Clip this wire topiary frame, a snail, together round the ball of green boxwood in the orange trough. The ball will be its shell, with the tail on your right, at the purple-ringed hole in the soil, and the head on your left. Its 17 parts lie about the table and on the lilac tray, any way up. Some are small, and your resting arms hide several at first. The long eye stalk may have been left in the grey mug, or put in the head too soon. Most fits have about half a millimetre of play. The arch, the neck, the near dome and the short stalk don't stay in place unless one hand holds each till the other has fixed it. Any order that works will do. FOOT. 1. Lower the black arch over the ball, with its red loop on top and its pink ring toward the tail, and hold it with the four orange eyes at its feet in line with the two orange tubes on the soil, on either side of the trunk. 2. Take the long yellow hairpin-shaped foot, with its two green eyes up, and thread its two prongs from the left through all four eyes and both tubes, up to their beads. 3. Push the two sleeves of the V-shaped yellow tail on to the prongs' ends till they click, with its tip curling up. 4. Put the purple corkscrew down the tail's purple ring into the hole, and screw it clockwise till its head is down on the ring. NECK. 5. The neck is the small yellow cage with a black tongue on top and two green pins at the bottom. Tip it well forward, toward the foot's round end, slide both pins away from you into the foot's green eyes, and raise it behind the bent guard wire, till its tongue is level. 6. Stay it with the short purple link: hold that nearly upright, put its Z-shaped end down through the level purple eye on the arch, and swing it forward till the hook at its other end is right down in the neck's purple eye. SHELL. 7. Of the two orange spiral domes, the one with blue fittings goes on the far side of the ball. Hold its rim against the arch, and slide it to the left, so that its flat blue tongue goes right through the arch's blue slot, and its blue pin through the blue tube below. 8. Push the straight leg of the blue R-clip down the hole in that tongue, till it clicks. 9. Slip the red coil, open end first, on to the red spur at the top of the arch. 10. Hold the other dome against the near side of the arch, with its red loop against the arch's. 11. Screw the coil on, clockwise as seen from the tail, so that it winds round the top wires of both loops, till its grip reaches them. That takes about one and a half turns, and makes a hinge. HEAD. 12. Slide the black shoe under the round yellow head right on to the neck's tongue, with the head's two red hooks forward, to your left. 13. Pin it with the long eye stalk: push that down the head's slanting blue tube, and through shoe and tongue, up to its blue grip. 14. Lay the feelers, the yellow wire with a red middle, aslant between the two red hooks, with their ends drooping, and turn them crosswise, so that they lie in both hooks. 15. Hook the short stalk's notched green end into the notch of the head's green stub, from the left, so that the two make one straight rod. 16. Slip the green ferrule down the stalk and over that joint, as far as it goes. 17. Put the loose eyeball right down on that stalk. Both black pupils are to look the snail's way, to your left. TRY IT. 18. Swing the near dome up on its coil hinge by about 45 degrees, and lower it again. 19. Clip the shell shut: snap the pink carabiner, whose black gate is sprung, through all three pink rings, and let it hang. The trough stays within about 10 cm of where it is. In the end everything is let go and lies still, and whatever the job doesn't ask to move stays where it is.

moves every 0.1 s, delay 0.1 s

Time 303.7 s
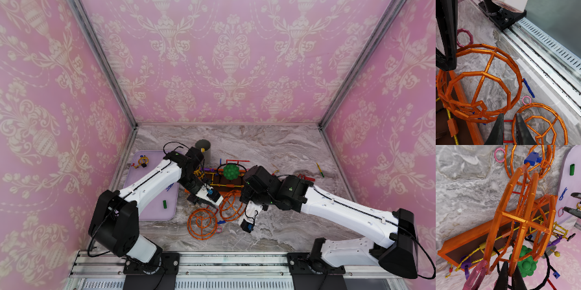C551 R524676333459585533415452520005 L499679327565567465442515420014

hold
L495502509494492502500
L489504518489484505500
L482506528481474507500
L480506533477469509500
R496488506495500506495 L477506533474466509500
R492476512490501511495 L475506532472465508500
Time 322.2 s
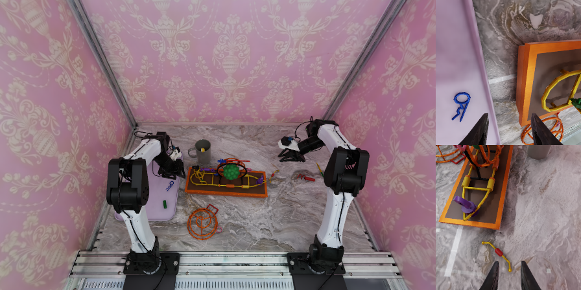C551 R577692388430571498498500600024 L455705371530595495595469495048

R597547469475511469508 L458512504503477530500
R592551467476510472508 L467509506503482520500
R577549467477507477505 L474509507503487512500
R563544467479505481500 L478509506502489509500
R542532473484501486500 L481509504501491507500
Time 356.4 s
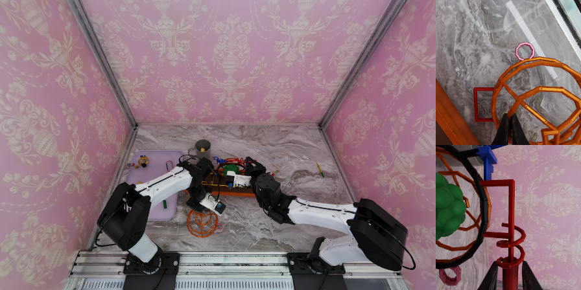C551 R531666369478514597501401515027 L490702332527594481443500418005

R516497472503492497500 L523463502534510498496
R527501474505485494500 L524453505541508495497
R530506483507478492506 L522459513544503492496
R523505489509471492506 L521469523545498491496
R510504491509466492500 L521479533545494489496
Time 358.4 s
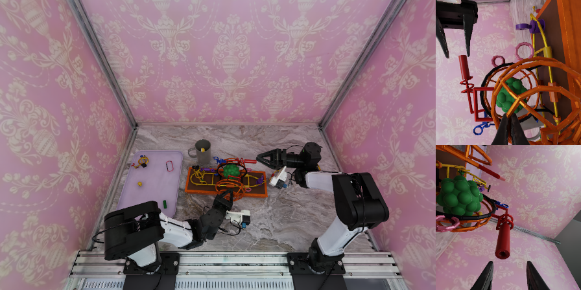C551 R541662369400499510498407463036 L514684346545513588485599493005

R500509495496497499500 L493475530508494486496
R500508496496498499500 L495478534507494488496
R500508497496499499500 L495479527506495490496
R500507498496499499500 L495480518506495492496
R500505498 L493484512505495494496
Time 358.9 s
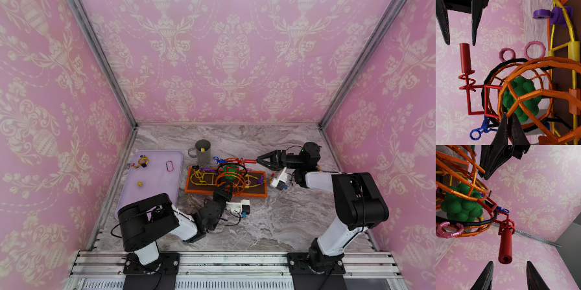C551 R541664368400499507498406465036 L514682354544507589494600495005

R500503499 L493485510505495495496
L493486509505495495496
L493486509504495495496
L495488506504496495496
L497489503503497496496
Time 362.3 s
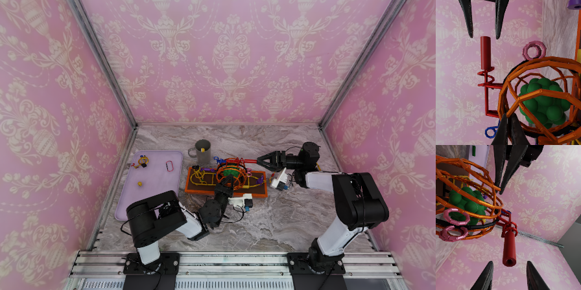C551 R541665368400500506498406467036 L514675357539495592501600505005

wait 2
R491500500503500501500
R484501499505501501500
R480502500506501501500
R482504503505502500500
R486505506504503500500
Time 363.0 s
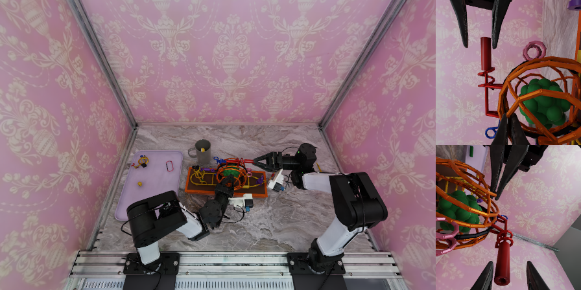C551 R536664366400499504499408462036 L515675357538495592501600505005

R489506507503503500500
R490507507502503500500
R490507508502502500500
R490507508
R490507508502502500500
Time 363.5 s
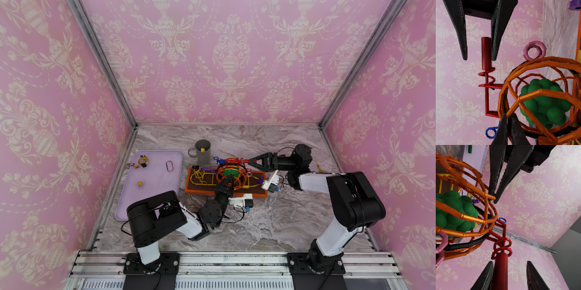C551 R532664365400499505499409459036 L515675357538495592501600505005

R492505508502502500500
R495504508502502500500
R497504508
R498504508
R498504508
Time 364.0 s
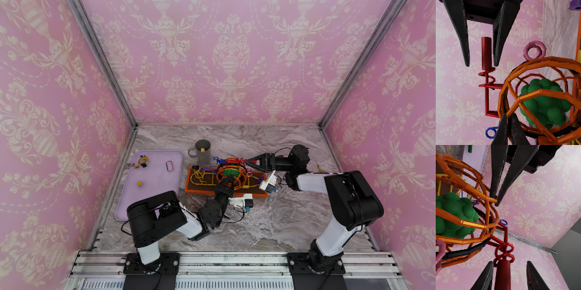C551 R530664365400499505499409458036 L515675357538495592501600505005

R498504508
R498503506
R499501503
hold
hold
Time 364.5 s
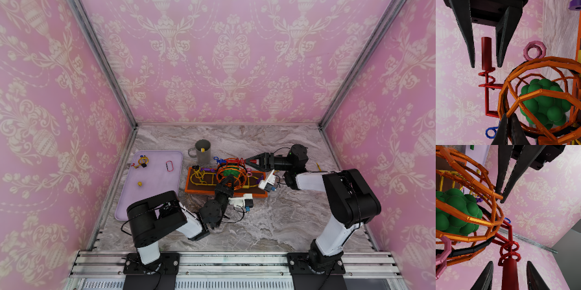C551 R529665367400499506498409458036 L515675357538495592501600505005

R500500501500500500463
R500500500500500500463
R500501500500500500485
R500500500500500500486
R500500500500500500486
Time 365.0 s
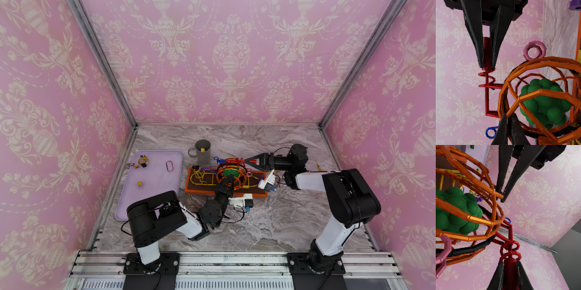C551 R529665367400499507498410457015 L515675357538495592501600505005

R500500500500500500486
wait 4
R502500500489500500490
R503500501477500501490
R502500500458500502490
R500499499444499503490
R499499498433499503490
R500499499427499504490
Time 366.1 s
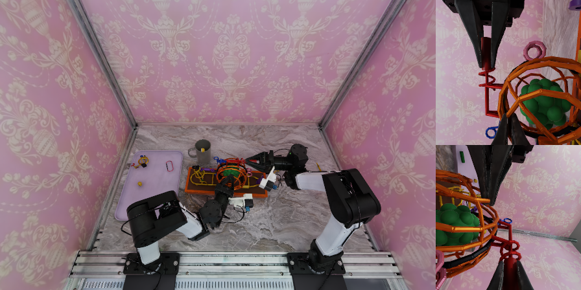C551 R529665367400499507500401483015 L515675357538495592501600505005

R499499500423499504490
R499499499421499504490
R498499499420499504490
R498499500420500504490
R498499500419500504490
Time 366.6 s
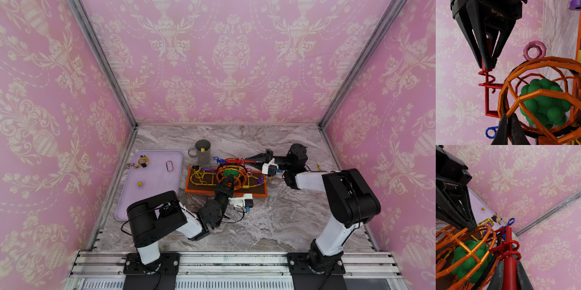C551 R529665368400499507505429570015 L515675357538495592501600505005

R499499501419500504490
R499500501419500505490
R499499501419500505490
R498500500419500505490
R498500500421500505490
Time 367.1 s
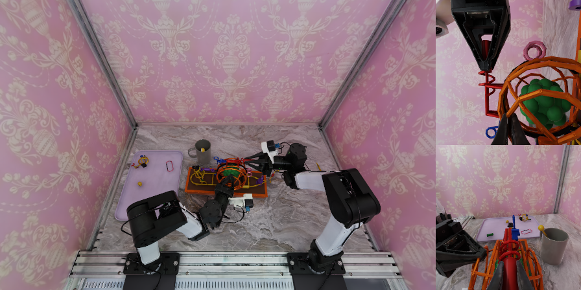C551 R528665368400500507507515599015 L515675357538495592501600505005

R498500501421500504490
R499500501422499504490
R499500501421499505490
R498500500421499505490
R498500500424499505490
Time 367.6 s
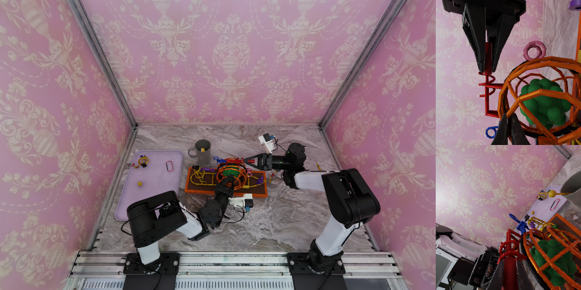C551 R528665368400500507504583555015 L515675357538495592501600505005

R498500501427500504490
R499500501439500503490
R499500501449500503490
R499500500466500502490
R499500500479500501490
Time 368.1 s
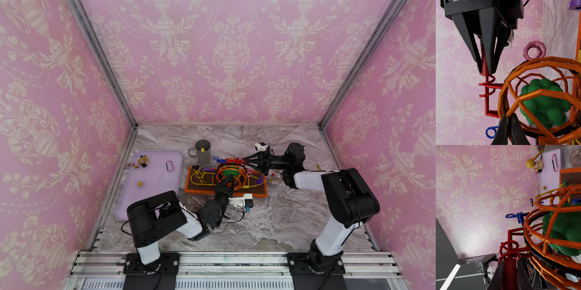C551 R527665368400500506499596473015 L515675357538495592501600505005

R500499500489500501490
R500499501494500500490
R500499501497500500490
hold
hold
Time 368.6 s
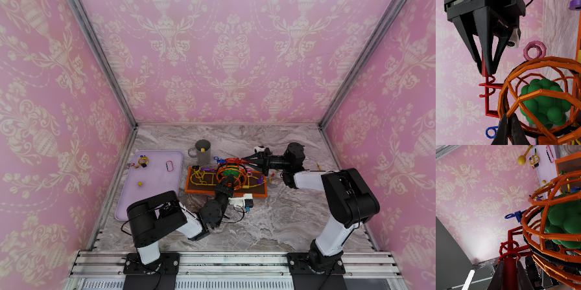C551 R527665368400500506498592461015 L515675357538495592501600505005

hold
R500500500502500500490
R500500499503500500490
R500500499503500500490
R500500499503500500490
R500500499503500500514
R500500499503500500512
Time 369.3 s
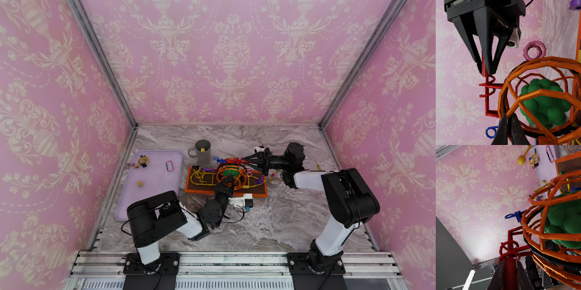C551 R527665368400500506498592461015 L515675357538495592501600505005

R500500500502500500510
hold
hold
hold
R500500499508500500500
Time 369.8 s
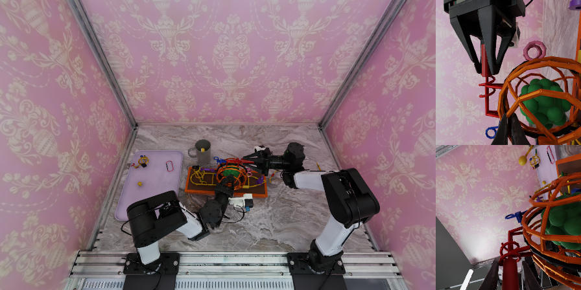C551 R527665368400500506498593462026 L515675357538495592501600505005

R500500499516500499500
R500501499529500498500
R500501499540500498500
R500501499555501497500
R500501499567501496500
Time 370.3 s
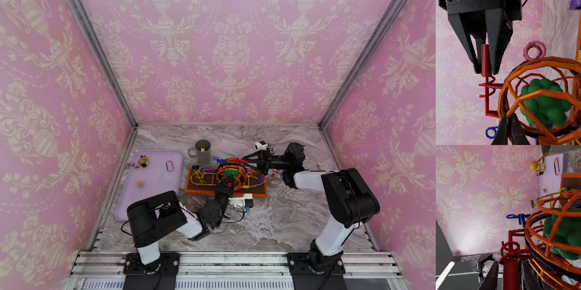C551 R527665368400500506500600491026 L515675357538495592501600505005

R500502499576501495500
R500502498581501495500
R500502498583501495500
R500503498585501495500
R500503498585501495500
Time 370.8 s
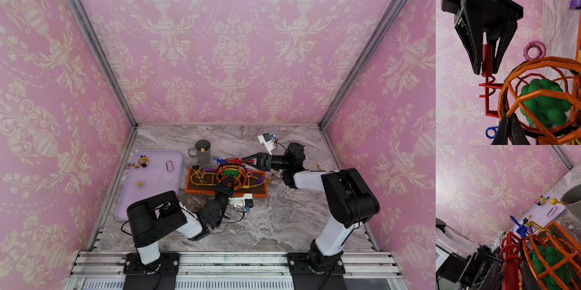C551 R527665368400500507505567574026 L515675357538495592501600505005

R500504498585502494500
R500505498585502494500
R500506498584502494500
R500505498584502494500
R500505498583502494500
